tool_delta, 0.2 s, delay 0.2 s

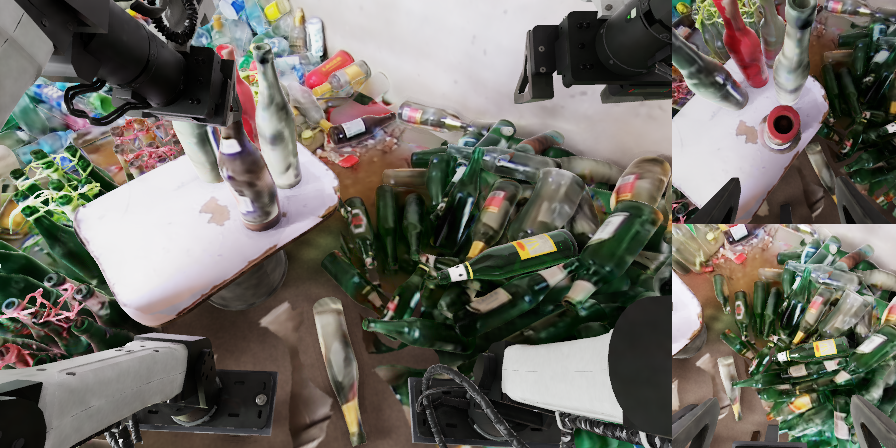R 253 242 349, 1 87 49, 100 0 -1, 94. L -157 267 363, 14 81 57, 98 -3 -20, 68. Camera 832, -1 81 58, 100 1 0

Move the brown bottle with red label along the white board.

R500500500 L508495498505506501501
